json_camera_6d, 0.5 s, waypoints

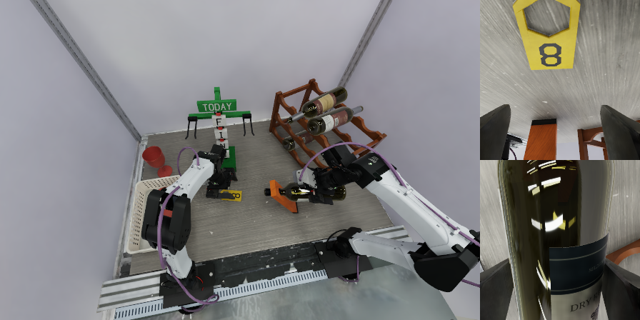R 274 119 693, -43 41 80, -1 -89 45, 74. L -35 127 809, 21 52 83, 12 -86 50, 81. Camera 824, -1 -54 -84
{"right": {"position": [0.274, 0.119, 0.693], "rotation": [-0.904, -0.189, -0.384, -0.007, -0.891, 0.454], "gripper": 0.074}, "left": {"position": [-0.035, 0.127, 0.809], "rotation": [-0.972, 0.009, 0.237, 0.115, -0.856, 0.505], "gripper": 0.081}}

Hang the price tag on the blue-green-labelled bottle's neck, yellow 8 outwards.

{"right": {"position": [0.274, 0.119, 0.692], "rotation": [-0.904, -0.188, -0.385, -0.008, -0.891, 0.454], "gripper": 0.069}, "left": {"position": [-0.042, 0.140, 0.818], "rotation": [-0.979, 0.026, 0.203, 0.090, -0.837, 0.539], "gripper": 0.080}}
